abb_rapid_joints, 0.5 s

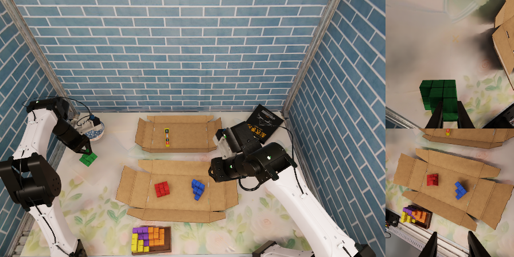R joints 31 70 84 -73 -9 18, 226 -142 270, 34 39 -85, 30 -91 -30, 36. L joints 12 118 115 -89 15 48, 382 341 158, 2 -27 -96, -59 -78 21, 17. Camera -119 -62 895, 64 -1 -77, -1 -100 0
T_ROB_R: MoveAbsJ [30.5,70.3,83.8,-73.4,-9.1,18.1], vmax, fine, tool0;
T_ROB_R: g_MoveTo 36.3;
T_ROB_L: MoveAbsJ [12.0,117.6,114.8,-89.4,15.4,48.4], vmax, fine, tool0;
T_ROB_L: g_MoveTo 17.3;

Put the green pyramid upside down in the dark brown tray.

T_ROB_R: MoveAbsJ [50.2,72.5,86.7,-51.0,6.6,43.9], vmax, fine, tool0;
T_ROB_R: g_MoveTo 30.9;
T_ROB_L: MoveAbsJ [-3.1,101.4,105.8,-83.6,34.3,26.2], vmax, fine, tool0;
T_ROB_L: g_MoveTo 12.0;
